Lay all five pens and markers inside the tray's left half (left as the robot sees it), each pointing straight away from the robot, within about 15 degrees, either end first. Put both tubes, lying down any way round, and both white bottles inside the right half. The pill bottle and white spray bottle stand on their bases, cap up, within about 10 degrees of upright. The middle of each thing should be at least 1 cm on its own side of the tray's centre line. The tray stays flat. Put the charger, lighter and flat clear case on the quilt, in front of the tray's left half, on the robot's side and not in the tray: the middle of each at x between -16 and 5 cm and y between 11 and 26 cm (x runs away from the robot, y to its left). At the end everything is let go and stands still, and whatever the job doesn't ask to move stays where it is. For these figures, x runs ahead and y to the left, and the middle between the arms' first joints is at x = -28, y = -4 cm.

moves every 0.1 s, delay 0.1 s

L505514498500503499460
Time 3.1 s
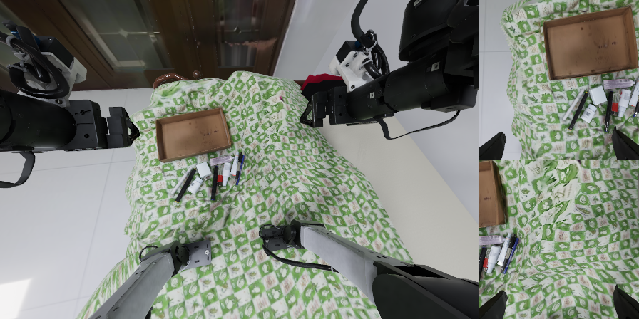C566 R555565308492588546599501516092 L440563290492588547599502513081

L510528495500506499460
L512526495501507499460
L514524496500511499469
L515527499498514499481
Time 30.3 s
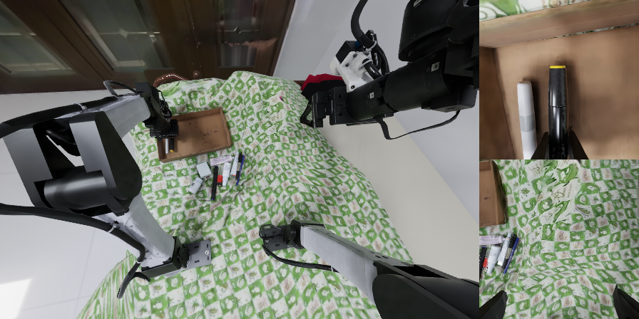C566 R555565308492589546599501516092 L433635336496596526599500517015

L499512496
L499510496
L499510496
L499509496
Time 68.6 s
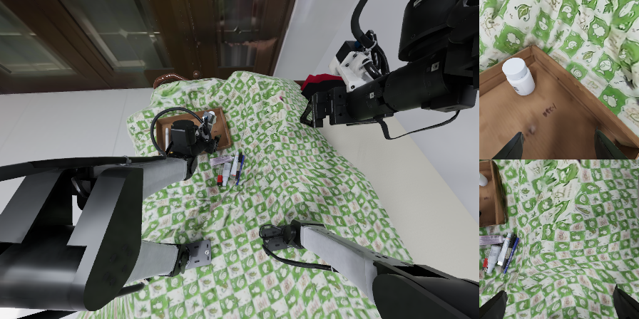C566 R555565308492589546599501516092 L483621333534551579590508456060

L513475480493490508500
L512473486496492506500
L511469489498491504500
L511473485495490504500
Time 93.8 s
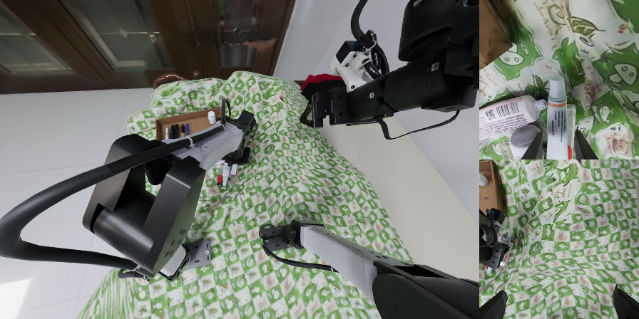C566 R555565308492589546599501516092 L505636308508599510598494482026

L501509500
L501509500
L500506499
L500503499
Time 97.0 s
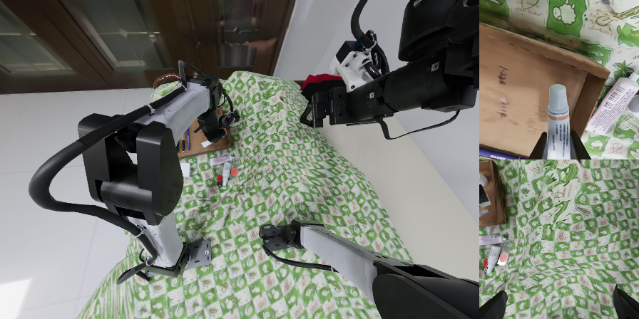C566 R555565308492589546599501516092 L482626329506600507548503412018

L498521509503523498490
L502523500500515499504
L504522498499508500500
L504517499500505500500
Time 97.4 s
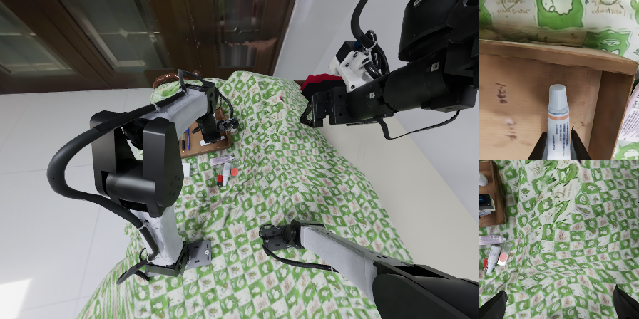C566 R555565308492589546599501516092 L481633331506599508532506406018

L504513500500503500490
L504509500
L503508500500502500504
L501507500
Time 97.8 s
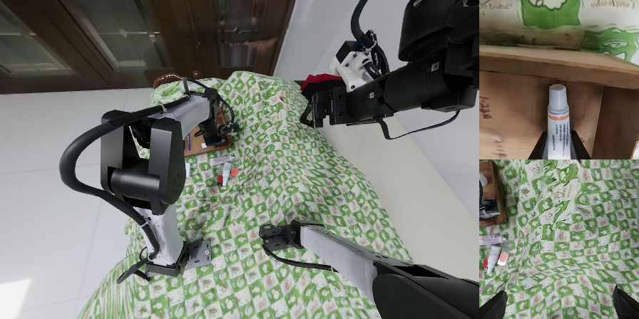C566 R555565308492589546599501516092 L482637331506600508531506405018

L501508499
L501509499
L501510498
L500509498
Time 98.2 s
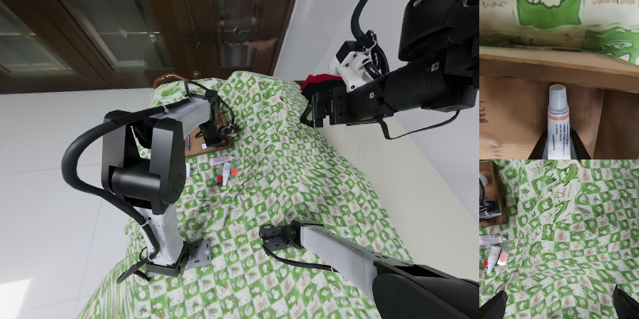C566 R555565308492589546599501516092 L482638330506599509531507405018

L500509498
L500509498
L500509498
L500509498
L501509498
L501509498
L500509498
L502494505503501499514
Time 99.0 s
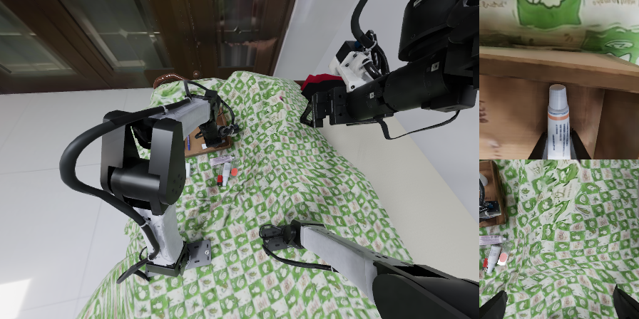C566 R555565308492589546599501516092 L482638331506599509531507405018

L503479511506500499510
L503464509506500498505
L504450505505501497500
L510439499506503494500
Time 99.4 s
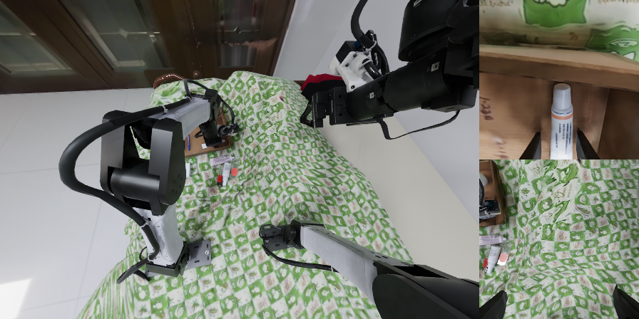C566 R555565308492589546599501516092 L481636329504600507531506405028

L517431494508506490500
L524443484507507489500
L529459477506507489500
L530477466502507490500
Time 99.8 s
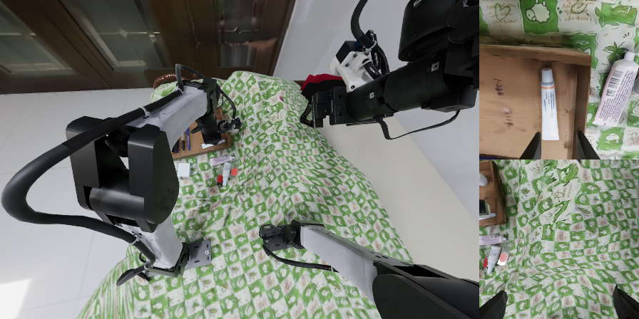C566 R555565308492589546599501516092 L485623324509599510528507404028

L522486475501505492500
L522490477501504491500
L522491477502503491500
L525491473502503491500
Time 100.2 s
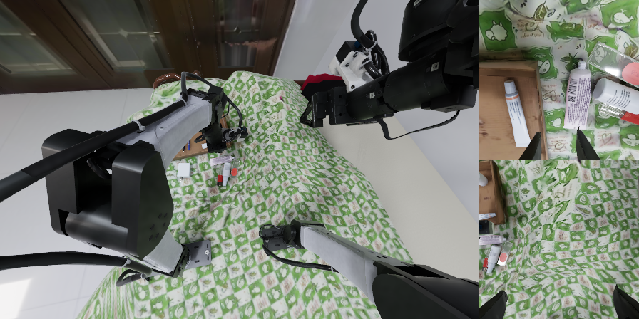C566 R555565308492589546599501516092 L490625314512599506523503403028

L521488481503503491500
L514492494503501493500
L508497502504500495500
L506501504503500496500
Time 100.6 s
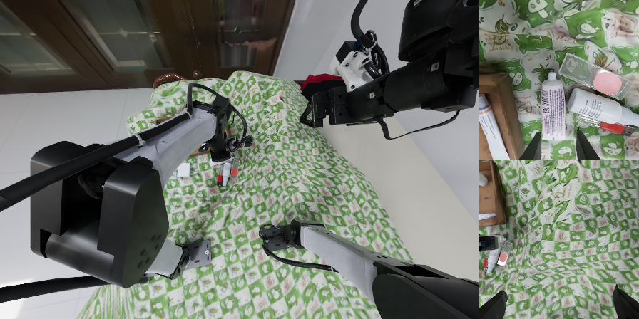C566 R555565308492589546599501516092 L494627310516599507521504402028

L505503502502500497500
L504502503
L503504502
L503505502500500499500
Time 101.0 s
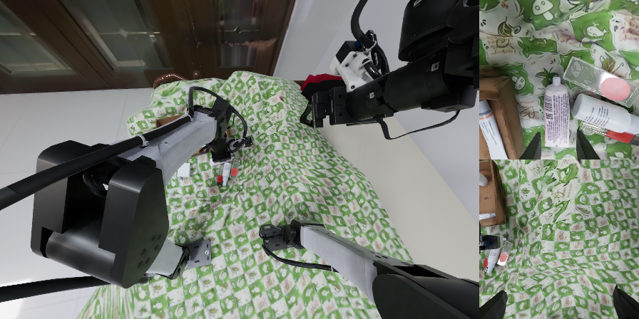C566 R555565308492589546599501516092 L494628311516598509521506402028

L502507502
L502508502
L501505502
L501502501
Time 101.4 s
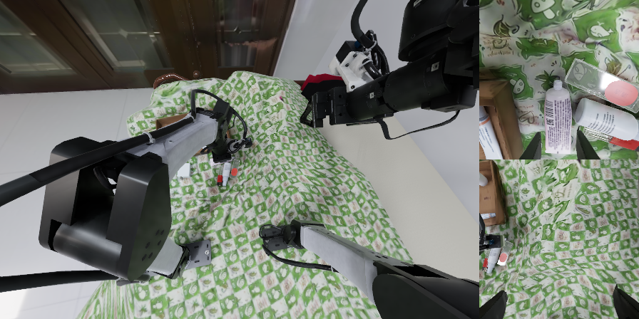C566 R555565308492589546599501516092 L494631311516598509521505402028

L502499501
L502498502
L502498502
L502499502
L502498502
L502498502
L502498502
L502498502
L502498502
L502498502
L502498502
L502498502
L502498502
L502498502
L502498502
L501498502
L501498502
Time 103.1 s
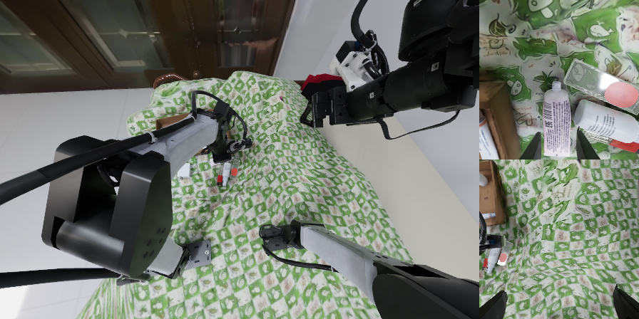C566 R555565308492589546599501516092 L495631311516598508521505402028

L500498502
L500498502
L500498502
L500498502
L500498502
L500498502
L500498502
L501506504502499500508
L502512505502499500508
L501518501500499501505
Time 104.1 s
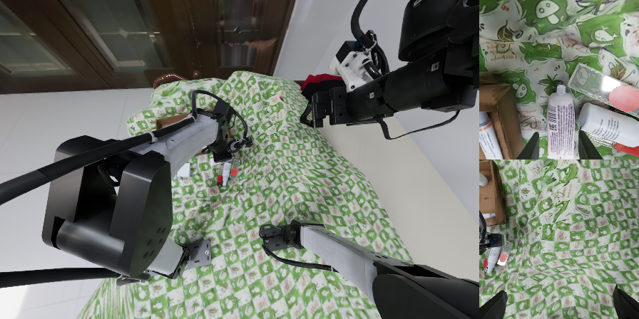C566 R555565308492589546599501516092 L496631314518598512522508403035

L499521495497500502500
L499520492496500502500
L499518491497500502500
L499517492497500502500
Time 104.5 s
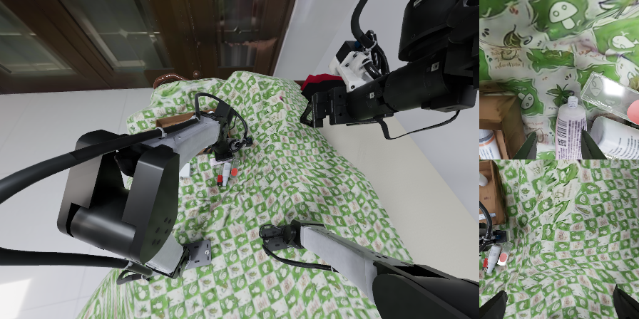C566 R555565308492589546599501516092 L496636316518597513522509403036

L499516491497500503500
L499517491497500503500
L499516491497500503500
L497516490496500503500
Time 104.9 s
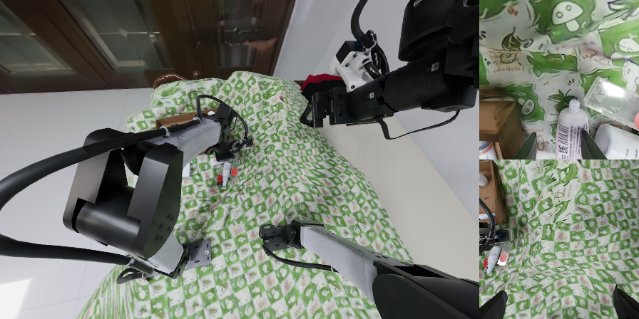C566 R555565308492589546599501516092 L497637316518597514522509403036

L497516489496501503500
L497515489496501503500
L497515489496501503500
L497515489496501503500
L497515489496501503500
L497515489496501503500
L497515489496501503500
L499499494499501502500
L500483500501500500500
L502468505504500499500
L504453512507500498500
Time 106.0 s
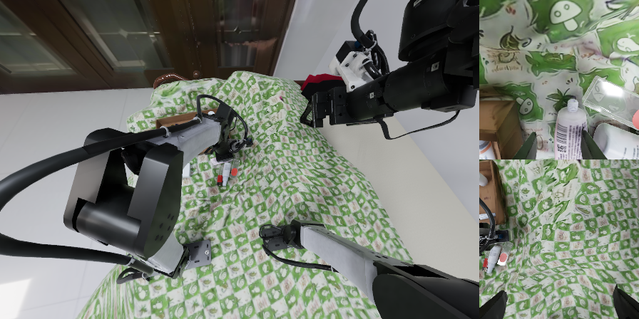C566 R555565308492589546599501516092 L497635316518598512522508403036

L498451502505501496500
L491454489501501496500
L490469480499502497500
L489482481499502497500
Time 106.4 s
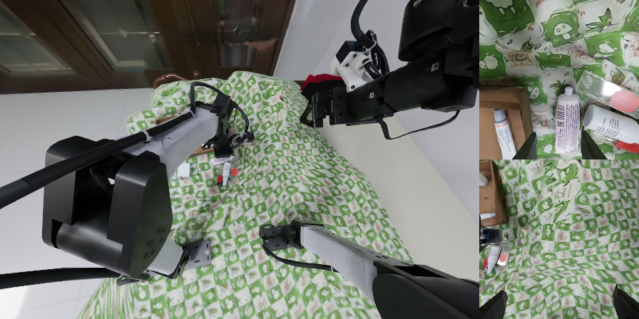C566 R555565308492589546599501516092 L496625314520597511523506403036

L494496486500502499500
L495508488
L497512492500501502500
L498511494
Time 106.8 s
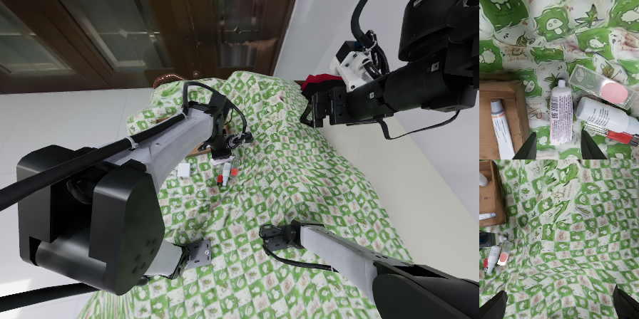C566 R555565308492589546599501516092 L496625313522597513523507403036

L498512493499501503500
L497513494498501503500
L497514494498501504500
L497517493498501504500
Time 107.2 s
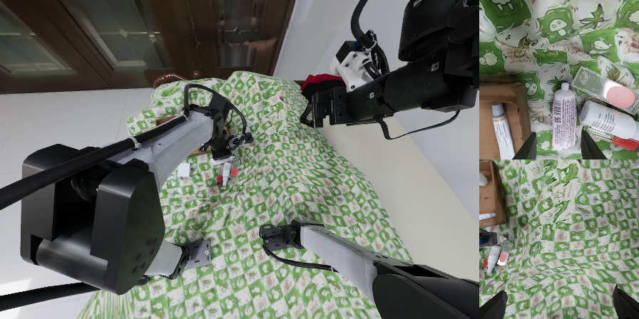C566 R555565308492589546599501516092 L496626314522597513523508403036

L498517492498501505500
L497514491498501505500
L496512491497501504500
L495509492498500504500
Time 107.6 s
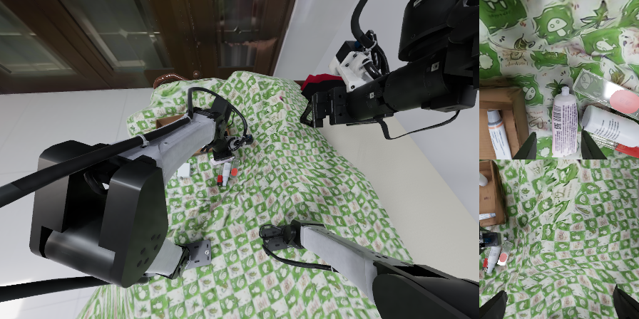C566 R555565308492589546599501516092 L496629314522597514522509403036

L495509492498500504500
L495509492498500503500
L496509492498500503500
L496508492498500503500
L496508492497500503500
